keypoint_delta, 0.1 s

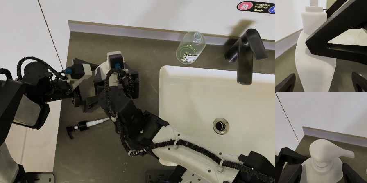R 10 704 297, -19 38 91, 98 -1 22, 67. L -21 774 285, 95 15 28, 29 -5 -96, 94. Camera 851, 10 94 32, 99 -11 0

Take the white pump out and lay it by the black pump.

R495494507503495503494495502 L501497508503500511493493509
